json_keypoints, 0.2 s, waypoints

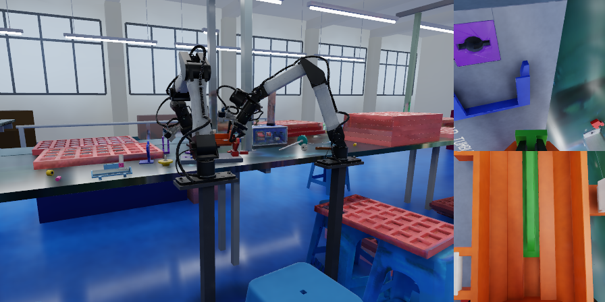R 322 60 107, 35 43 -83, 93 -27 25, 68. L 373 225 90, 13 -39 -91, 93 -27 24, 5. Camera -882 649 288, 89 -42 -18, -43 -90 0
{"right": {"points": [280.4, 8.4, 206.7, 281.4, 71.9, 95.8, 363.1, 48.2, 117.8]}, "left": {"points": [358.0, 271.0, 199.1, 385.2, 221.2, 92.7, 361.7, 227.9, 86.5]}}

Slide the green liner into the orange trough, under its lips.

{"right": {"points": [280.1, 9.2, 206.6, 300.3, 67.3, 100.8, 344.7, 54.3, 112.9]}, "left": {"points": [357.1, 259.8, 195.1, 384.7, 215.6, 86.5, 366.0, 220.9, 81.5]}}
